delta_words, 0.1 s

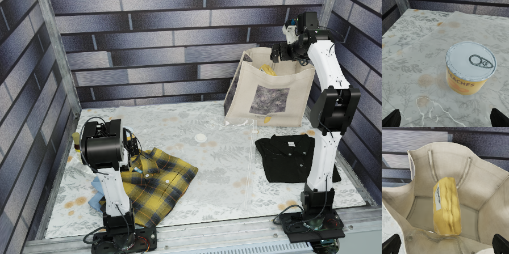R 361 513 1050, -13 62 78, 99 0 16, 94. L -290 808 858, -27 47 84, 95 1 30, 94. Camera 874, 0 64 77, 100 0 0

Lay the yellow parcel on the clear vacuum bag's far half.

R left 3 down 16 away 23 ccw 2 L down 1 away 8 tipaway 1 cw 6
